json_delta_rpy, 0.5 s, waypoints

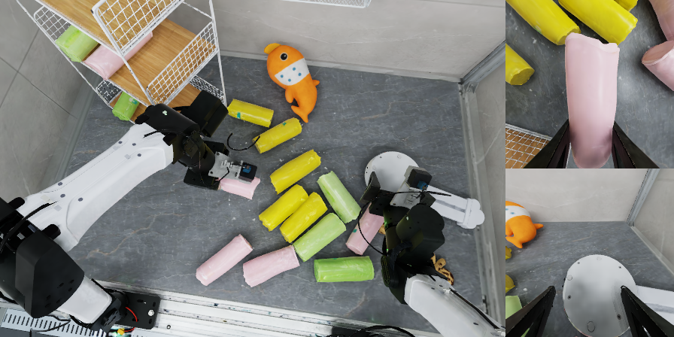R 378 -309 84, 92 -9 -39, -9 -100 1, 88. L 323 105 97, -4 -26 -96, -99 13 0, 45. Camera 150 -3 723, 31 5 -95, 15 -99 0

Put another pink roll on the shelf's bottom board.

{"right": {"position": {"x": 0.1, "y": 0.0, "z": 0.3}}, "left": {"position": {"x": -53.3, "y": 65.5, "z": 2.3}, "rotation": {"roll": -5.0, "pitch": -0.1, "yaw": 29.4}, "grip": 0.47}}
